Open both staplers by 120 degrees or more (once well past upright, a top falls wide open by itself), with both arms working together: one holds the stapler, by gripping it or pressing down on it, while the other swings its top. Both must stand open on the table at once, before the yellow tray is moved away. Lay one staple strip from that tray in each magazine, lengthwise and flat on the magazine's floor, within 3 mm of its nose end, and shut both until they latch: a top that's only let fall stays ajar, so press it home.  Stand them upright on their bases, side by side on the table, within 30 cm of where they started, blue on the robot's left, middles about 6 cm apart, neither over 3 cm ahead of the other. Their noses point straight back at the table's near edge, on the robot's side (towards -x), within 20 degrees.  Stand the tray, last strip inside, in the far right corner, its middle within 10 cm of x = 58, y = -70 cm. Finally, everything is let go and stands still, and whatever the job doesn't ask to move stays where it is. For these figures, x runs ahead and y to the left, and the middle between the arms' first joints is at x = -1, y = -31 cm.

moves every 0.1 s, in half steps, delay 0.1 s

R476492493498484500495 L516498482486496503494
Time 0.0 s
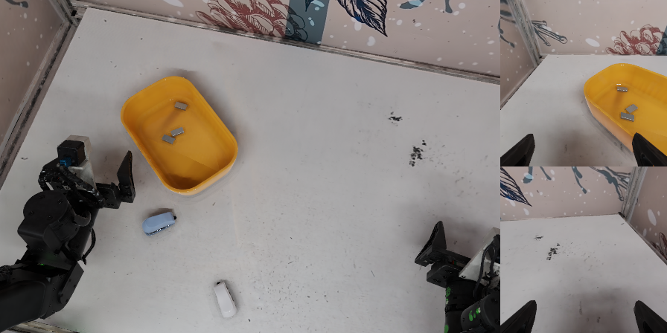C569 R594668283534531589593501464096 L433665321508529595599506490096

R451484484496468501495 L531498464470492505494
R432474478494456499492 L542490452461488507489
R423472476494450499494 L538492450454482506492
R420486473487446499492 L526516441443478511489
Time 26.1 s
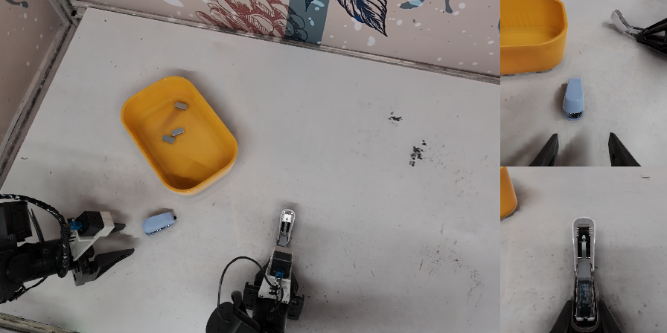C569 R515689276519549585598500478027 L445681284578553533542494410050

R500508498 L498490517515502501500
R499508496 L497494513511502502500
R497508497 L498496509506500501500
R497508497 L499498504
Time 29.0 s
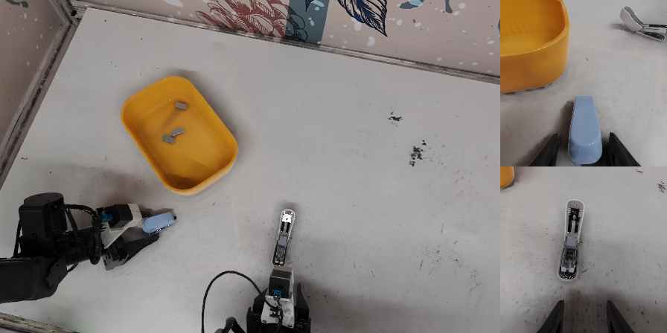C569 R517684264521558578598487483042 L454689292580548536541501409050

R471430527528506524500 L498508500
R481448523522506518500 L498504500
R491470514516504509500
R498488509509504502500
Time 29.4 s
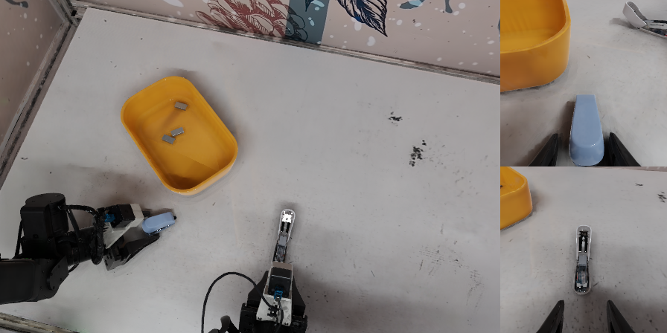C569 R513676267517553583598499481042 L453689292578550537542502409050

R501496504
hold
hold
R500504498
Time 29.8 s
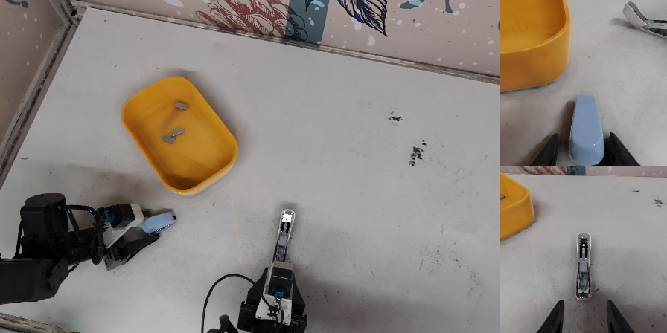C569 R513674268518550585598500479042 L453689292578550537542502409050

R500504498
R500504498
R500504498
R500504498
R502506498
R502506498
R504506499
R504506499 L500502498500500500460
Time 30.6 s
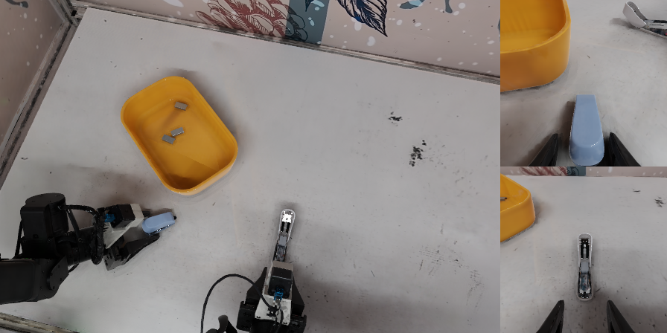C569 R513674268517550585598501479042 L453689292578550537542502409050

R502506500 L500502500500500500460
R502506500 L501502496498502498469
R502504500 L503502495498502498474
R502504500 L503502495498502498474
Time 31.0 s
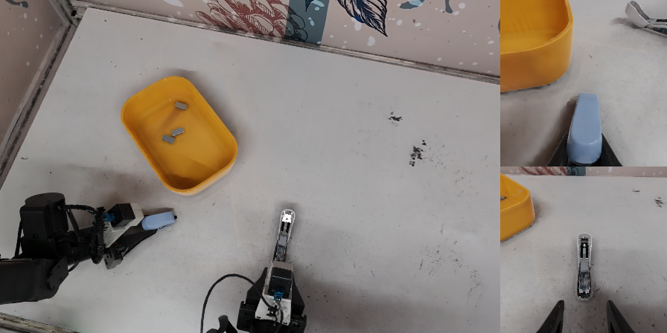C569 R513674268518550585598501479042 L453689293578550538543503410028

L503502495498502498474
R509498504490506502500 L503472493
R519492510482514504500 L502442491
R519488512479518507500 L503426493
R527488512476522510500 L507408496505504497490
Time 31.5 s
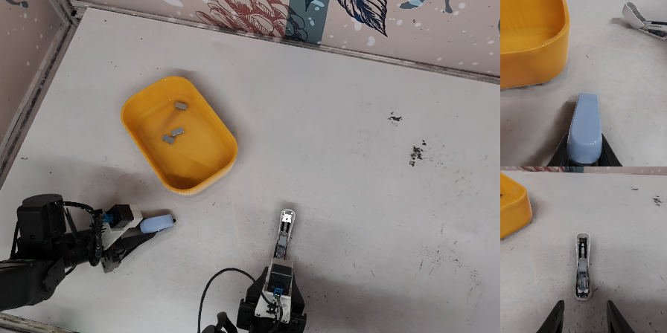C569 R513673268520553583597500477042 L453686290577552537543500410028

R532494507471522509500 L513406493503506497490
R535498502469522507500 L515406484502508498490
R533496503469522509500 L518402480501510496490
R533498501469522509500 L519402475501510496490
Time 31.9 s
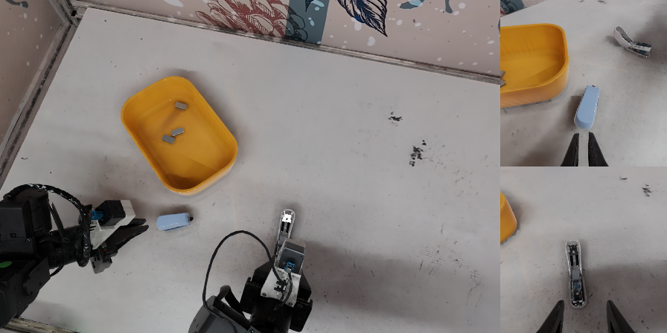C569 R517669272527563573593502464042 L454671289577552537542502409000

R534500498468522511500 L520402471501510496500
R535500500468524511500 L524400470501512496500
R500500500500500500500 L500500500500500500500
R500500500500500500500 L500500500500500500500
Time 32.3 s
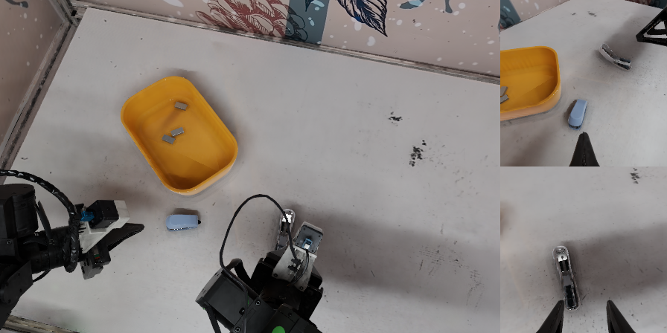C569 R521667275531571563589502454042 L456660285579552534538502408000

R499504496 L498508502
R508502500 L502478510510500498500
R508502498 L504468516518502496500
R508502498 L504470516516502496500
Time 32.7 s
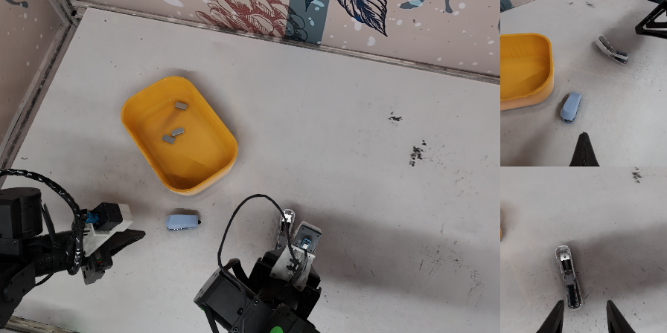C569 R519667274530570565590503456042 L455665283578555530539496408000

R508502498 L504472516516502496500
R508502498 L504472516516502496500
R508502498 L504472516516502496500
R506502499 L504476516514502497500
